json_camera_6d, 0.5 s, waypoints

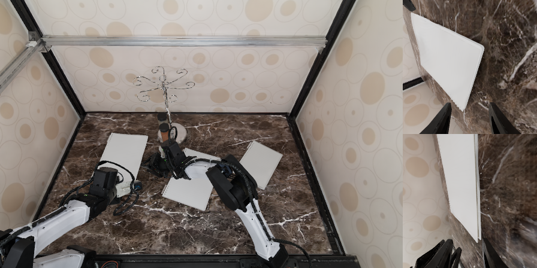R -234 142 956, -85 16 49, 47 65 60, 39. L -344 205 896, -13 -3 99, 12 99 5, 49. Camera 886, 1 -64 -77
{"right": {"position": [-0.234, 0.142, 0.956], "rotation": [0.225, -0.742, 0.632, 0.469, 0.651, 0.597], "gripper": 0.039}, "left": {"position": [-0.344, 0.205, 0.896], "rotation": [0.984, -0.128, 0.124, 0.123, 0.991, 0.049], "gripper": 0.049}}

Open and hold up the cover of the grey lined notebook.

{"right": {"position": [-0.244, 0.152, 0.970], "rotation": [0.224, -0.733, 0.643, 0.487, 0.655, 0.578], "gripper": 0.040}, "left": {"position": [-0.326, 0.215, 0.893], "rotation": [0.976, -0.151, 0.159, 0.145, 0.988, 0.048], "gripper": 0.050}}
